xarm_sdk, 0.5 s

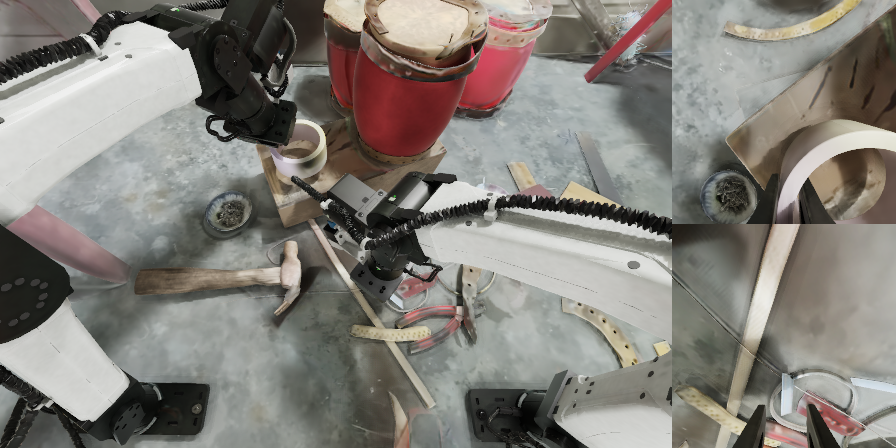R 203 -71 53, 0 -1 -100, 79 -61 0, 29. L 429 115 161, 38 -10 -92, -26 -97 0, 14. Camera 55 0 562, 45 1 -89, 2 -100 -1
right.set_servo_cartesian([203.2, -70.9, 52.7, 179.8, 0.3, 52.4])
right.set_gripper_position(262)
left.set_servo_cartesian([428.8, 114.8, 161.2, -180.0, -23.3, -14.8])
left.set_gripper_position(127)

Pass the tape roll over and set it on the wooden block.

right.set_servo_cartesian([203.6, -71.5, 41.3, 180.0, 0.4, 52.3])
right.set_gripper_position(248)
left.set_servo_cartesian([429.6, 114.5, 155.3, -180.2, -23.4, -14.6])
left.set_gripper_position(63)
